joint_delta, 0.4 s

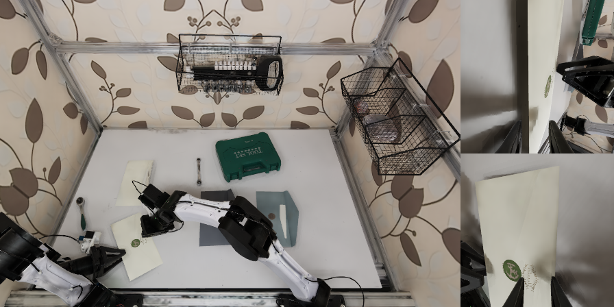R joints 61 139 110 -32 -21 39, 222 226 22, -11 57 -81, 44 -71 -56, 26. L joints 59 103 27 -59 51 49, 147 302 21, 45 -77 -46, 26 -38 89, 27. Camera -124 -58 887, 63 0 -78, 0 -100 0

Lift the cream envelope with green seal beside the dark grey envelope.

R500502500497500500499 L420420468558550379490
